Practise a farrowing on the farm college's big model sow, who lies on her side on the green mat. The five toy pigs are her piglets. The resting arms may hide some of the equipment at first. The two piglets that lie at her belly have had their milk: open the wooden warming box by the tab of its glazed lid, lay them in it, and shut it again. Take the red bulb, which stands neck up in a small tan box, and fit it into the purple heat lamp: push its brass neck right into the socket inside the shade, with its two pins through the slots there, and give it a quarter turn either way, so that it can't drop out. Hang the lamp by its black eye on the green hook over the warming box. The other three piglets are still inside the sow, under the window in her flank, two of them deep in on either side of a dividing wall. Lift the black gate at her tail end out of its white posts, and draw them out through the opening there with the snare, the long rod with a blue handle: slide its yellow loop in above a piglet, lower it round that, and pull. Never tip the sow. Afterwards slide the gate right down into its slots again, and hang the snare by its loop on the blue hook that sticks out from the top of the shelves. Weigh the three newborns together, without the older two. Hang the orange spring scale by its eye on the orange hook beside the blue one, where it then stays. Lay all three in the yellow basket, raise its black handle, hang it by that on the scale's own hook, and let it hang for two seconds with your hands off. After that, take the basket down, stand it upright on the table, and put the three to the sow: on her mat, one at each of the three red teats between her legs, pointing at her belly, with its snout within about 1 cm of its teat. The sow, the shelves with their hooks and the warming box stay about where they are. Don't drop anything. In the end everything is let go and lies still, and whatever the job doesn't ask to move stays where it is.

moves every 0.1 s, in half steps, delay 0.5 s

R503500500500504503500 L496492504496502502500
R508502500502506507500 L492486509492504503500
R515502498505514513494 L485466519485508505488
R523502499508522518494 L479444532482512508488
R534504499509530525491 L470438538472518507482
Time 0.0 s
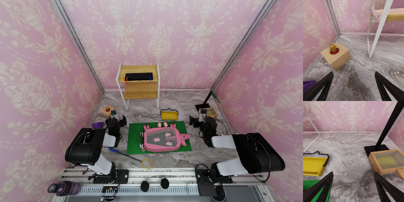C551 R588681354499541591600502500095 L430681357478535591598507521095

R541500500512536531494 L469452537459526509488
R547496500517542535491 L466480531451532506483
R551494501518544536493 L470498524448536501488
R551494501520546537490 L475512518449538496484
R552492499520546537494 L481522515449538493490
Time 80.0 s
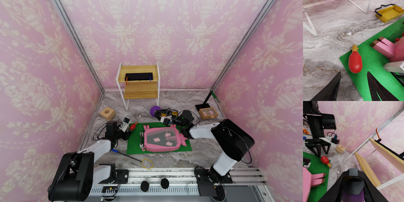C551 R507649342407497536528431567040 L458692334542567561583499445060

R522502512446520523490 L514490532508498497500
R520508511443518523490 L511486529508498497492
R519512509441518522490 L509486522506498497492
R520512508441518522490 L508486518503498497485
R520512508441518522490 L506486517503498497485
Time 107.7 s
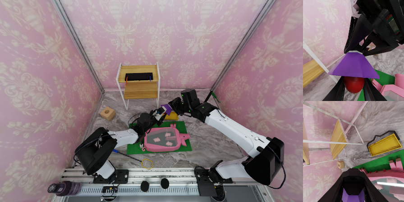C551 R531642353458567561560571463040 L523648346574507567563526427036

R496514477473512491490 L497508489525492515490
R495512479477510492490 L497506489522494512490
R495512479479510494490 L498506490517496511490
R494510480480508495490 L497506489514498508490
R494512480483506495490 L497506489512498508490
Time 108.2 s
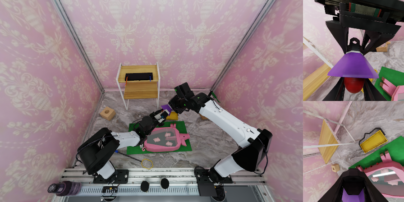C551 R532642352471581551562556446040 L523647347566503575566546440036

R492512482486504498490 L497508489509500505490
R492512482489502498490 L500508489506502505490
R491512483490502499490 L498508490504504504490
R491512483490500499490 L498510490
R491512483492500500490 L494512486
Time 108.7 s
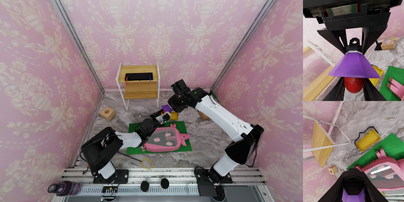C551 R532642352477587544562548437040 L523647347562498579566555449036

R491512483492500500490 L488514483
R491512483492500500490 L485516484
R492512485493500499490 L484518482
R495510487493500499490 L482520481
R498510490493500499490 L482522484
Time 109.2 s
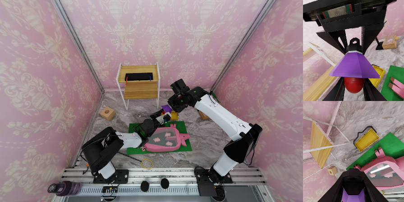C551 R532643352479588543561546436040 L523647346561498579565558451036

R500510492494500497490 L485520484499504504490
R503508494 L488518486499504504490
R504508496 L491518486499504504490
R506508497 L490518488499504504490
R506508497 L490518490499504504490
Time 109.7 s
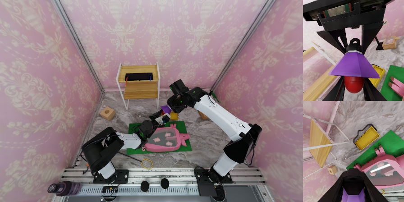C551 R531643350478588542561546435040 L521648345561496579566557452036

R506508497 L491516489497504506490
R506508497 L491516489497504506490
R506508497 L491518489497504506490
R506508497 L491516489497504506490
R506508497 L491516489499504504490
R506506497 L491516489499504504490
R506504497 L491514489499504504490
R506504497 L491514489499504504490
R506504497 L491514489499504504490
R506502497 L491514489499504504490
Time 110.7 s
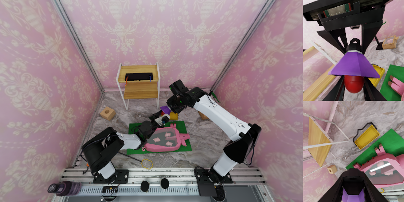C551 R530643350477588541561546435040 L521648345561496579566557452036

R506502497 L491514489499504504490
R506502497 L491514489499504504490
R506500500 L493512490
R507496504 L495506493
R507492507 L497502494
R507490510
R509490511506504500490
R509490511506504500490
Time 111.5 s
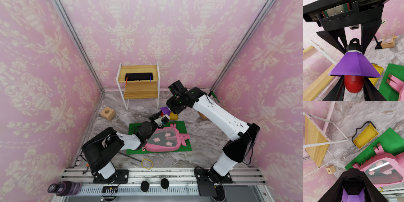C551 R530645349478590539562543434040 L520649344562497578565558451036

R509490511506504500490 L499502499500502503517
R509490511506504500490 L499502499500502503517
R510490512507504498490 L499502501499500501513
R512490514507504498490 L497506503
R512490514507504498490 L496508504
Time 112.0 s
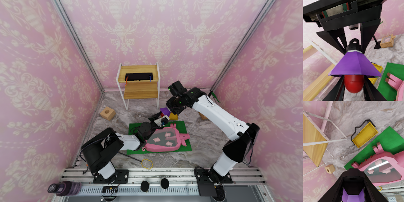C551 R530645348478590537562543434040 L520650343563497578565558450036

R512490514507504498490 L496508504
R512490514507504498490 L486516498
R512490514507504498490 L476524491
R512490514507504498490 L452538478
R512490514507504498490 L437540471497498503500
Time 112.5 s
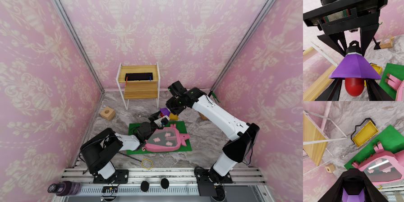C551 R529645347477590536562543434040 L520649343564496577564558450051

R508490512507504498490 L448526479
R505490510 L447514478496502507500
R505492507 L442510471489506515500
R503492506 L448516474488506516500
R515492498506498500490 L447530472478510529500
R527492492508496497490 L446558469466512542500
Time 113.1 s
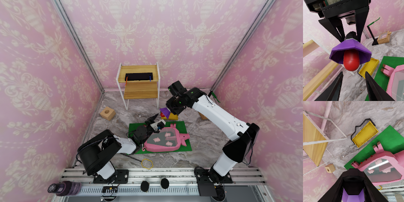C551 R530645348477590537562543434040 L513655338563500577562559449051

R554492480514492491490 L433574463458514551500
R577486470519488485490 L432580453454516556500
R568482476519490488490 L456594462455514548500
R569480479524488486490 L463592463455514546500
R569486479523486484490 L463580466458514543500
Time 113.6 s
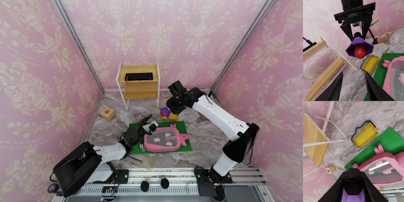C551 R530645348478590538562543435040 L502650334565502576559561447051

R581496471523484481490 L452560466460512540500
R563492482519486485490 L466538472471510528500
R563488482522486485490 L468540467471512528495
R566490482523484484490 L463546463469512531495
R580498473525482479490 L452540464467510532500
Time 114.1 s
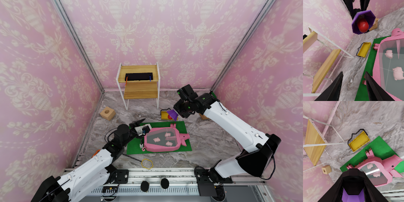C551 R542644342482587545568544442040 L491655328566528569542563435051

R563494479519486482490 L463528469474510525500
R562490486522484482490 L463532463473512527500
R566496490523482481490 L459538459471512528500
R583504484525480476490 L450538457469512531500
R584500488527476476490 L446538453467514532500
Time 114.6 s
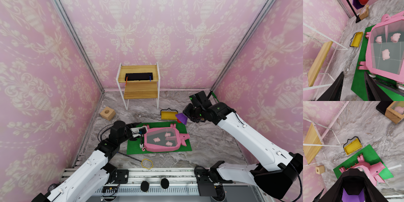C551 R556644336486584553576544452040 L483659324563547562528560425047

R576498497529472478490 L444542448466516534500
R567500505528470479490 L448544447464516532500
R563504515527468476490 L448546444463516531500
R560504523530464476490 L448546441462518533500
R553502528530464479490 L448542444464516530500
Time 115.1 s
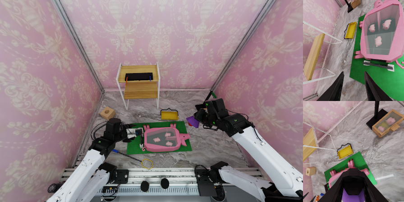C551 R573643331492578562583540461040 L474662320556563554517555418047

R551500536532462478490 L447542443464516530500
R547498546536460476490 L441544443464514532500
R542496549535462477490 L446540447466512531500
R542500555535462477490 L446538447467512532500
R543498559536462476490 L443538447466512534500
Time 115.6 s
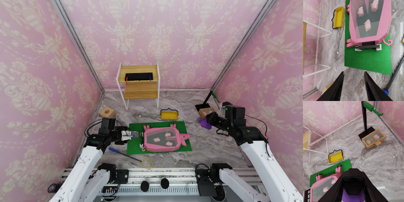C551 R592646331498570571590532472040 L464666315546578542502546411047

R536494555535466480490 L447532451469510528500
R538494557536468479490 L446532450467510530500
R540492559537466477490 L444530448467510530500
R529488546532472480490 L457524455471508522500
R529490543530472482490 L456522454471508522500
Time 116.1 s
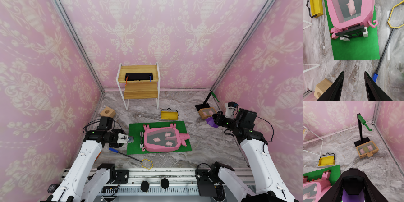C551 R606650336496562579596523486040 L455673309534590527489532406047

R527488541532472480490 L457524452470508524500
R530494544530472482490 L454526449467508524500
R531496543528476482490 L456528448467506524500
R516488542526478483490 L460526449468506520500
R506482541526480486490 L464524448470506518500
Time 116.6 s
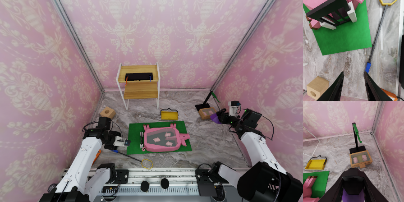C551 R618654345494552585599514498040 L446678305521596517480521404047

R499480543522482488490 L473522447468504514500
R495478541519486491490 L478520447471502511500
R493476534517488494490 L485518451472502507500
R490472532515488495490 L490516452473500505500
R489472533515490495490 L494514456475500504500
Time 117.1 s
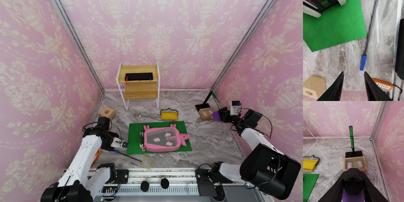C551 R625658352490545589599507507040 L439681303509599511475513404047

R487478532513490495490 L497512456476500502500
R487480529511490497490 L497512456476500502500
R491482527510492498490 L497512456476500502500
R493482529510494498490 L498512458475500501500
R492482526510494498490 L498512458476500500500
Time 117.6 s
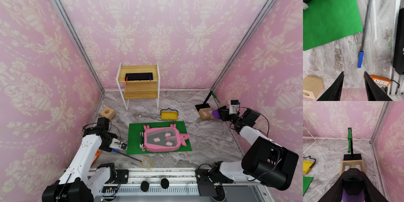C551 R626659356489542590599504510040 L436682301504600508473509404047

R492480520510496498490 L498512458476500500500
R494478516510496498490 L498510458477500501500
R495478514510496498490 L498510458477500501500
R493478513510494498490 L498510458477498501500
R493478513508494500490 L498510458477498501500
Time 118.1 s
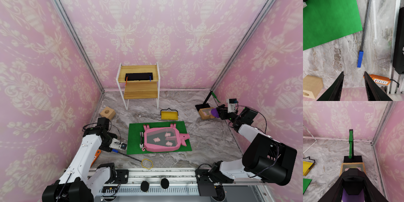C551 R625660359488541590599503512040 L436682301503600507472508404047

R493480513508494500490 L500510456477498501500
R493480513508494500490 L498510458477498501500
R492480512508494500490 L498510458477498501500
R492482512508494500490 L498510458477500501500
R492482512508494500490 L498510458477498501500
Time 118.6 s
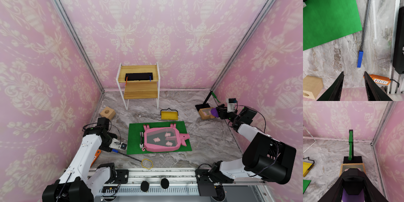C551 R625660360488541591599502512040 L436682301503600507472508404047

R492482512508494500490 L498510458477498501500
R492482512508494500490 L498510458477498501500
R492482512508494500490 L498510458477498501500
R492482512507494498490 L498510458477498501500
R492486509506494500490 L500510462479500499500
R493490505 L500508467482500499500
R494496500 L501504479489500500500
R494498500 L499502486492500500500
R494498500 L500502489494500500500
R494498500 L500500489
R494498500 L501500490
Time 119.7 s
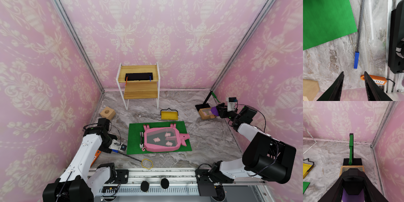C551 R625658361488538592599501513040 L436683298503600502472502404047

R494498500 L501500490
R496498502 L501500490
L501500490
L501500490
L500500492
L500500494
hold
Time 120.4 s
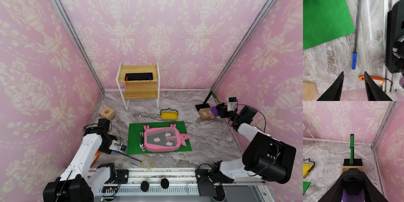C551 R625657361487538592599501514040 L436683297503600500472500404047

hold
hold
hold
R499502501
R497504506
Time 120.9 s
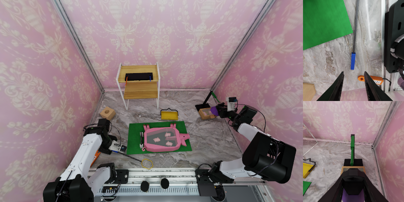C551 R625657362486538592599501515040 L436683296503600498472499404047

R495506509
R496506510499500499490
R499504507
R504502504
R507502501
R508502500
R508502500
R507502498
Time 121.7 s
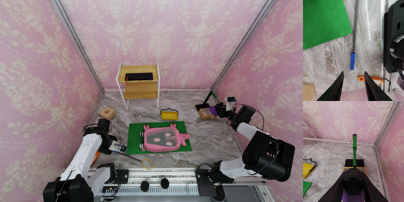C551 R623658363484538591599502516040 L436683296503600498472498404047

R507502498
R507502498
R507502498
R507502498
R507502498
R506502500
R504502498
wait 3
R500502503
R500502508
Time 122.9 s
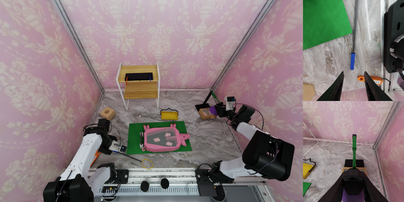C551 R623658363485538591599502516040 L436683296503600497472498404047

R499504513
R498504517499500499490
R498504517
R498502517
R498504517
R498506517
R499506518
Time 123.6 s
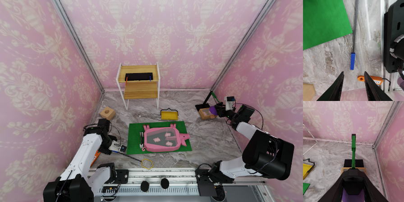C551 R623659364486538591599501515040 L436683296503600497472498404047

R498506517
R498506517
R498504517
R496502519
R496498519
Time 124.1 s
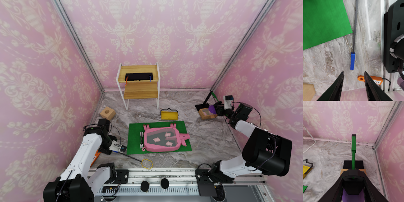C551 R623659367486539591599500515040 L436683296503600497472498404047

R498498520
R499498518
R501500514
R500500508
R500500506
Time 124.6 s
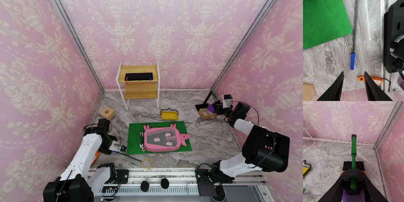C551 R623660370486539591599500515040 L436683296503600497472498404047

R500500506
R500498506
R499498504
R499498504
R499500504
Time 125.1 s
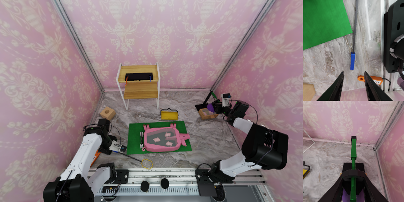C551 R622660372486539591599500515040 L436683296503600497472498404047

R499498504
R499500504
R499500504
R499498504
R499500504
R499500504
R499500504
R499500504
R499500504
R499498504
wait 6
L503514503500502500500
L504528504500506500500
L506544505500508500500
L506552505500510500500
L505540507503510500500
L505536510504508501500
L503532508504506501500
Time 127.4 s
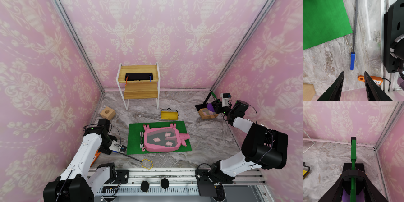C551 R622660372486539591599501515040 L436684296503600497472498404047

L504534504
L503532503
L503528503
L503526500
L503526500
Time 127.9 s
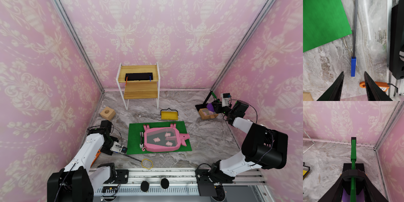C551 R622660372486539591599501515040 L436691297503600496469497405047

L503526500
L503522500
L503516500
L503510497
L503510497
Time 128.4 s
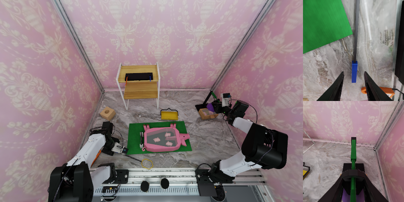C551 R622660372486539591599501515040 L436695297503600496468498405047

L503510494
L503510494
L504510493
L504510493
L504510493
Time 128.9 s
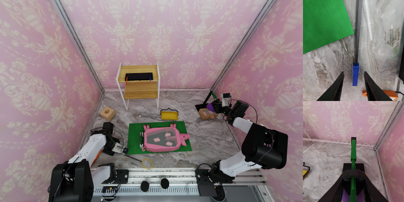C551 R622660372486539591599501515040 L436697297503600497468498405047

L501508493
L501508493
L503506494
L501506496
L501506496
L501506496
L501506496
L501506496
L501504499
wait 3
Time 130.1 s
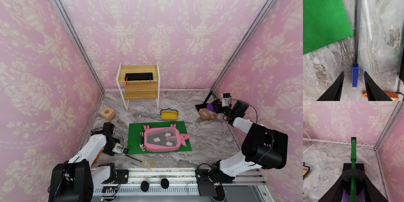C551 R622660372486539591599501515040 L437697297503600497467498405047

R500500500500502500523 L500500500500500500460
R500500500500502500523 L500500500500500500460
R500502500500500500516 L500500500500500500474
R498510496 L500500500501500499488
R498514493494500503500 L500500500501500499488
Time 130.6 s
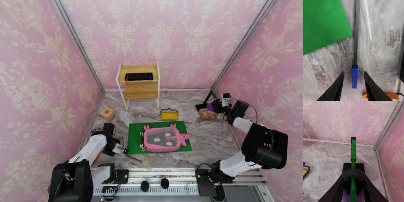C551 R622660372486539591599501515040 L437698297503600497467498406047

R498518493493500502500 L500500500500500500488
R499512477492500503500 L501486499
R501508463492500503500 L501470499
R505496436492500503500 L497442500500498500490
R501488411492500503500 L495416506503496500490
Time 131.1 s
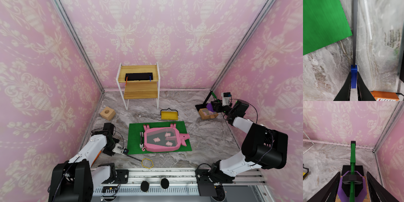C551 R623658373487536592599499515062 L437698297503600497467498406014

R500500418490500505500 L495426506
R481510420487496505500 L485428502499488501490
R467520421485496508500 L474428495493480502490
R460524411481496509500 L465418503494476503490
R448516411482498508500 L461416507496472504490
R436516416482498508500 L458422504495472506490
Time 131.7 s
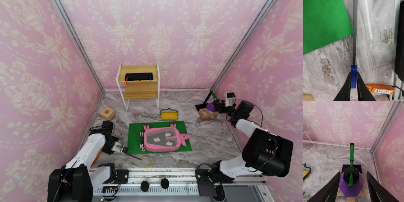C551 R624652368489534593599497513062 L437691299502600499467500406014

R426528418478498509500 L455424502495470506490
R440540436478500509500 L466442498494476503490
R435552453475502509492 L460452496495476506490
R428566466471506511492 L455462496495476506490
R414570469469506510495 L442458501496474510490
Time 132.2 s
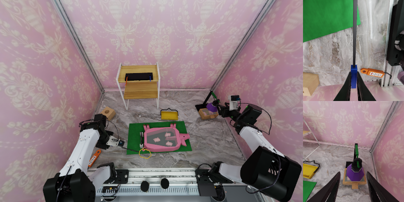C551 R620645356489533594599495513062 L431677302500600501478501402014

R442562471473510508500 L455464502497480509490
R452562475473514505494 L455474502499482510490
R448566479473516505495 L455482499499482510490
R430570481472514504500 L445484501499480510490
R451564479475514504500 L452484505502484510490
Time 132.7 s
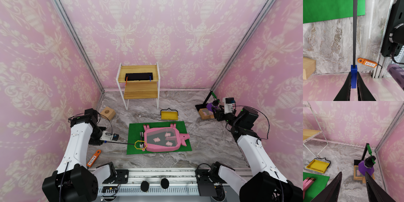C551 R604643349485536592598496518054 L422668304497600498494498400014

R460560479475518501494 L459492506503488508490
R458560480476518500494 L463502507505492510490
R437562480474516498500 L462508509505492510490
R458558483477516498500 L469510507503494508490
R465552482479518497495 L476518505502496507490
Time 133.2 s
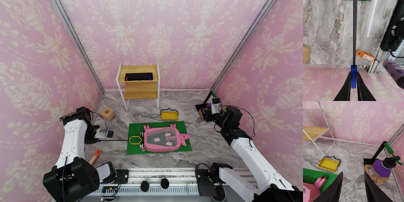C551 R587646348482541589598498520049 L414666304493600496506496400014

R464542483480520495495 L480524504502498507490
R443538480480516495500 L479530502503498506490
R461532483483516495500 L479522502503498506490
R468534479483518495495 L479518505505498507490
R466536474481518494495 L482516508505500507490
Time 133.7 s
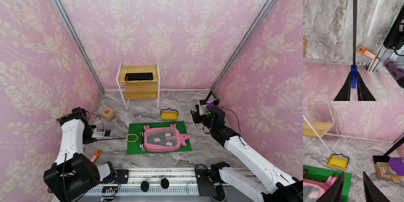C551 R572651347484548586598501518043 L408667305489599496512498401014

R448538468481514494500 L483520503505500507490
R466536472483514492500 L483514503503500506490
R473538467484516491500 L483510503503498506490
R470536464484518491500 L485506505503498506490
R455536458484514491500 L486510503
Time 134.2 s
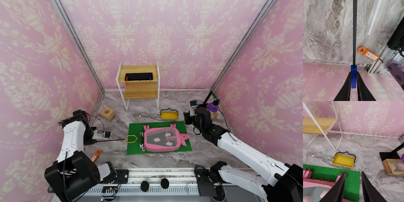C551 R558654345486554583599502516036 L407672304488599496513498401014

R473534464485514489500 L489508500
R480534460487516488500 L490504502
R478534456485516486500 L490500502
R464536448485514486500 L492498500
R483534457487514485500 L492498500
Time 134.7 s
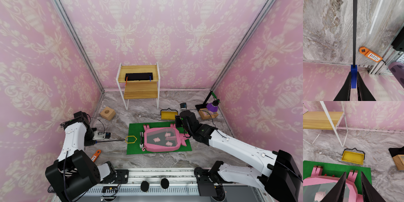C551 R543656340486559580599504515035 L405676305486599497513499401014

R490534455487516485494 L493498499
R488532451488516483494 L493498499
R474532443488514483500 L493498499
R490532452489512482500 L493498499
R495534455489514482500 L493498499
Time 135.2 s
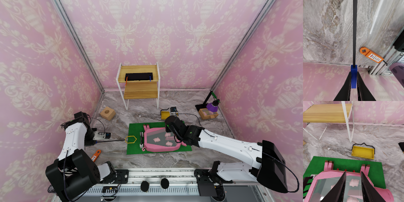C551 R528659333486563576599505514035 L405677305486599498514500401014

R494532454491514481500 L493498499
R478530447491512481500 L494498500
R496528458494510480500 L496498502
R499530463492512479500
R496530463493512478500
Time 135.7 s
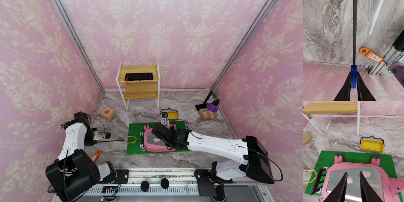C551 R516662324487568572599507512029 L405677305485599498514500401014

R486528462495510479500
R480536463495508479500
R480540471495510476500
R495534485496510477500
R494538492498508476500
